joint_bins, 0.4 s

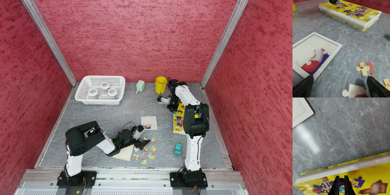R joints 7 121 103 -71 0 -59, 412 -250 76, 2 0 -100, 91 -40 2, 8. L joints -55 114 32 58 3 -2, 248 -63 19, 48 -77 -41, -83 -55 5, 93. Camera -118 -66 866, 63 0 -78, 1 -100 1

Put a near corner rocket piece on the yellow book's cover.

105 154 170 112 129 137 2 127 130 128 131 127 126 254
